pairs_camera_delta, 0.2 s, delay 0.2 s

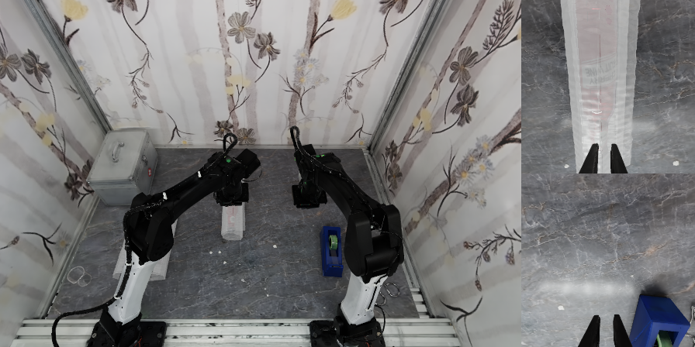R 148 109 896, -2 54 84, 100 -4 5, 14. L -92 101 925, -4 47 88, 100 -2 6, 12. Camera 883, 1 -63 -77

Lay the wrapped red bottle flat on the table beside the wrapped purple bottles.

R: position x=+0 y=+0 z=+0 grip=-1 | L: position x=-6 y=-10 z=-6 rotation rx=-0.5 ry=+1.4 rz=-0.4 grip=-1
